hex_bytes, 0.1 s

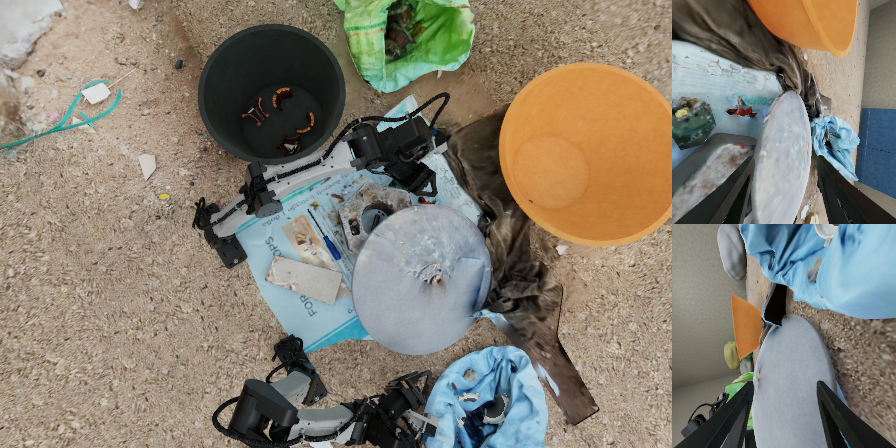R 221 994 -277, 74 40 54, -28 91 -30, 63. L 219 892 199, 67 66 -34, 41 -71 -58, 64. Camera 1121, 0 99 12, 100 0 0

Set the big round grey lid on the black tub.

7FE82380B82481584955B8067E88467D77E67E6549
